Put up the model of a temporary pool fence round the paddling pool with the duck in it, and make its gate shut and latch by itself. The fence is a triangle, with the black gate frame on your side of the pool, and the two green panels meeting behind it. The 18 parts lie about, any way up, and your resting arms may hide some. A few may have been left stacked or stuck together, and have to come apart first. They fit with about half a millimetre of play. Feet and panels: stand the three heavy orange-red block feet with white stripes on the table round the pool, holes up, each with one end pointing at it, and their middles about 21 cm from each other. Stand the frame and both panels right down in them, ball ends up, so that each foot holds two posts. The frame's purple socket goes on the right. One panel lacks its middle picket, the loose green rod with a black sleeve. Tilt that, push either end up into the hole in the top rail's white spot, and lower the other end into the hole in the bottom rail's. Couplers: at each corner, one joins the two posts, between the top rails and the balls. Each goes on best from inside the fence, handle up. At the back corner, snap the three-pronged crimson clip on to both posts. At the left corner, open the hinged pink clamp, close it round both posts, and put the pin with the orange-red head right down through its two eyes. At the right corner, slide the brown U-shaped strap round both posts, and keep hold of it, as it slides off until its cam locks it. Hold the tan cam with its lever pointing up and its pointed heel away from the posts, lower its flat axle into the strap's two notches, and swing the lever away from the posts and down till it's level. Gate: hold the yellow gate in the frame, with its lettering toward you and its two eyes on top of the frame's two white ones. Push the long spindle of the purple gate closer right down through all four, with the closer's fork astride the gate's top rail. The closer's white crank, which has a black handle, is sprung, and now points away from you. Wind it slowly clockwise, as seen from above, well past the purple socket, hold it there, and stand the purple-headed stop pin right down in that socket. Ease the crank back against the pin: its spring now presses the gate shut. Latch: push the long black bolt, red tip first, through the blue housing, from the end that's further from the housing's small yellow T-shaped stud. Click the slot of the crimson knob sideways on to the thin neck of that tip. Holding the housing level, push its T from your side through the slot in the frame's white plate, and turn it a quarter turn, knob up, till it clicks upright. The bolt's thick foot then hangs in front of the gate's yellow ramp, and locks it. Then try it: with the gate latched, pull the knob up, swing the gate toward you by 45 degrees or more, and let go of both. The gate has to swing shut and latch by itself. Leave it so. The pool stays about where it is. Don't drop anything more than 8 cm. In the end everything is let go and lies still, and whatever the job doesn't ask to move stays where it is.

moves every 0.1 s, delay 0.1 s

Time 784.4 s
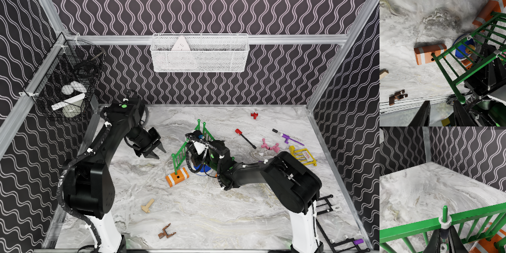C551 R495692386433524571572499569011 L473680365548588497576460551032

R505524498497500499490
R505523498497500498490
R505523499497500498490
R505523499496500498490
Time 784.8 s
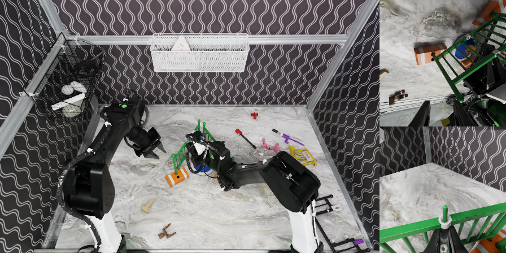C551 R495693386433523571572499569011 L473680365548588497576460551032

R505523498496500498490
R505521498496500498490
R503514499497501498490
R501508499
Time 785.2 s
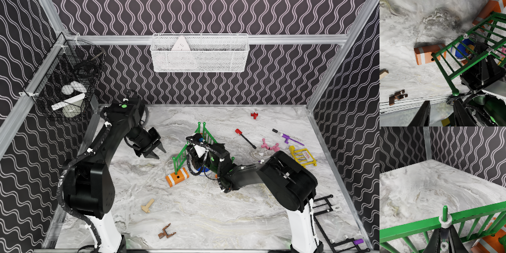C551 R495697385433525570572500569011 L473680365548588497576460551032

R501504500
R502504501
R502503501
R501503500
R501503500
R501503500
R501503500
R500503499
R500502499
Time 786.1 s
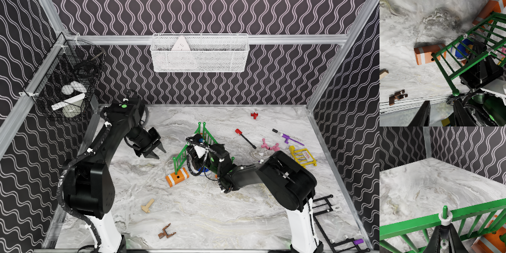C551 R495698385433526570572500569011 L473680365548588497576460551032

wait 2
R499503499
R498505499501499499490
R500506501
R502504503501501500490
R499500501
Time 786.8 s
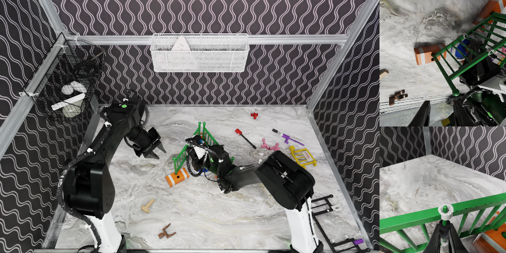C551 R495700385433528569572500569011 L473680365548588497576460551032

R496500497502499501490
R497500497
R499500500
R501501502
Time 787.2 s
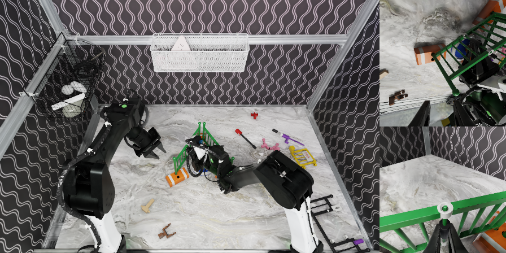C551 R495701385434527570572500569011 L473680365548588497576460551032

R501502502
R500502501501500500490
hold
hold
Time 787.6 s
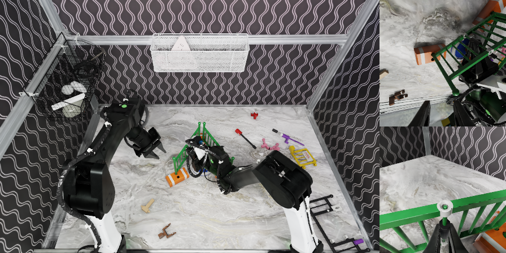C551 R495701385433526570572500569011 L473680365548588497576460551032

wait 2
R499502500
R499504500
R500505500
R500507500
R500509500
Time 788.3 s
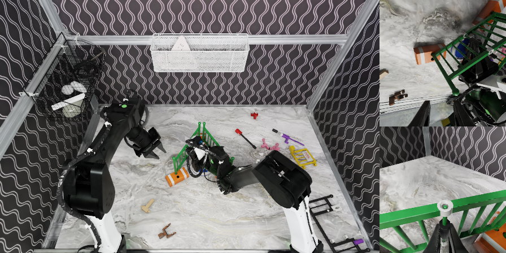C551 R495701385433525570572500569011 L473680365548588497576460551032

R500512499
R500511499
R501511499
R501511499498500498490
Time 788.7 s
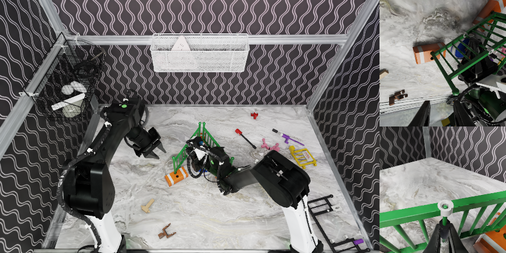C551 R495701386433524570572500569011 L473680365548588497576460551032

R501511500498500497490
R501511499498500497490
R501511499498500497490
R501512499498500497490
R501511500498500497490
R501511500498500497490
R501511499498500497490
R501511499498500497490
R501511499498500497490
R501511499498500497490
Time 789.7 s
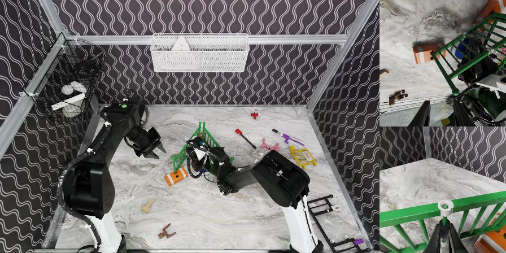C551 R495701386433523570572500569011 L473680365548588497576460551032

R500506499499500499514
R498500498500499500507
R498500498500500500505
R498492499
R498489500
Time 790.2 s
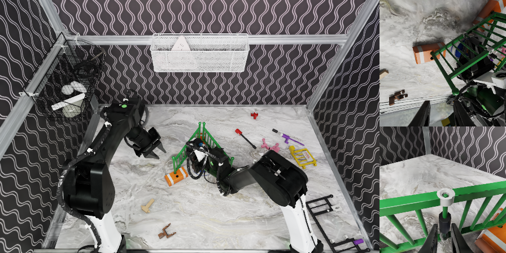C551 R495704385433525570572500569018 L473680366548588497576460551032

R498489499
R498489500
R498489500
R498489500
R498489500
R498489500
R498490500
R499490500
R499490500
R500492501
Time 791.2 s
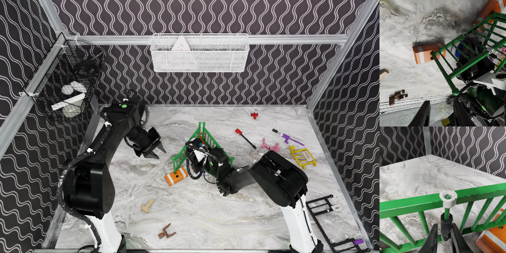C551 R495704385433525570572500569018 L473680366548588497576460551032

R500495500
hold
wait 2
R507495495501500501500
R513490490502500502500
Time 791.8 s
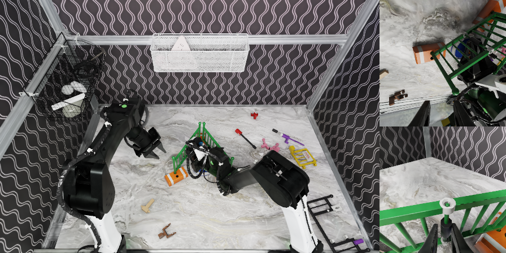C551 R495702385433524570572500569018 L473680366548588497576460551032

R522500479498499497500
R527510474494499493500
R514499482496497493500
R498487493499495494500
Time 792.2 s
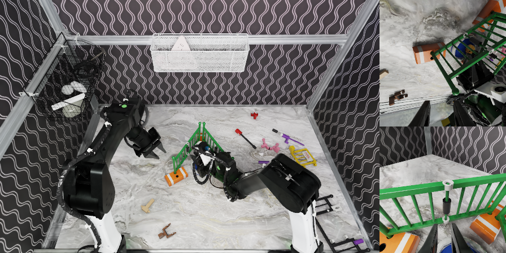C551 R501701378433527570572500569018 L473680366548588497576460551032

R488476500500493494500
R484471501500492493500
R483464497500491492500
R483460493499490491500
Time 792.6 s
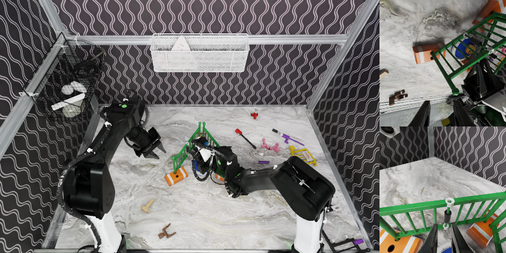C551 R499689378432527568569495572018 L473680366548588497576460551032

R487453488498490491500
R491447486496490491500
R512438495496497494500
R529433505496503497500
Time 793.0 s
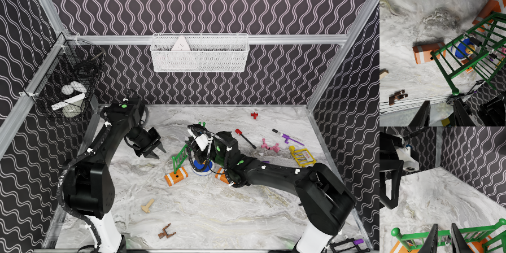C551 R495666376428526564564490576018 L473680366548588497576460551032

R553466519489511497500
R570499531482518495500
R578536532475521494500
R577554527470522494500
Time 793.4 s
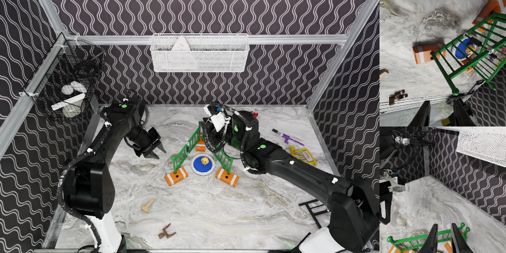C551 R515653384439530573576495565018 L473680366548588497576460551032

R577554518470523497500
R579552511471524498500
R582551503471526500500
R584550498471527500500
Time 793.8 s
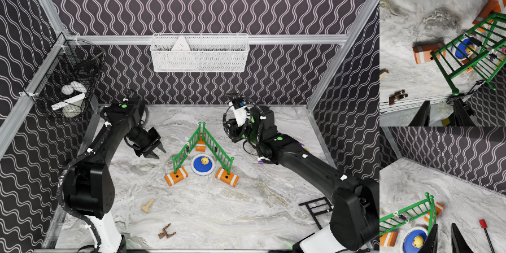C551 R537665391456548576588506547018 L473680366548588497576460551032

R584550489471528502500
R584549483471529502500
R582548473471530504500
R580546467471530504500
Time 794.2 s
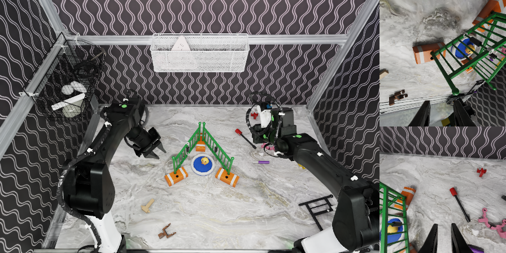C551 R568678390481567572598516512018 L473680366548588497576460551032

R578545458470532506500
R575543451470533507500
R570541442470534508500
R566540434470535509500
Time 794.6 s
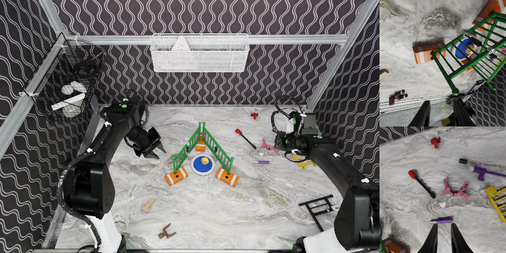C551 R593688379499582557594520474018 L473680366548588497576460551032

R559537426469536510500
R553534420469537511500
R544530413469538512500
R537527408469539513500
